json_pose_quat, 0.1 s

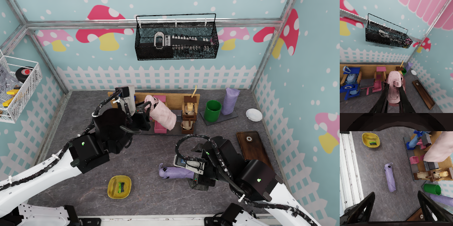R 152 -145 247, 44 51 -74, 90 -22 38, 91. L 306 5 383, 89 -42 -16, -35 -87 35, 18. Camera -116 -70 882, 61 0 -79, -1 -100 0
{"right": {"position": [0.152, -0.145, 0.247], "rotation": [0.044, -0.695, -0.622, -0.358], "gripper": 0.091}, "left": {"position": [0.306, 0.005, 0.383], "rotation": [0.254, 0.761, -0.030, 0.597], "gripper": 0.018}}

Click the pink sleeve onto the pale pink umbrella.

{"right": {"position": [0.122, -0.163, 0.230], "rotation": [0.054, -0.688, -0.653, -0.311]}, "left": {"position": [0.307, -0.007, 0.330], "rotation": [0.130, 0.786, -0.022, 0.604], "gripper": 0.000}}
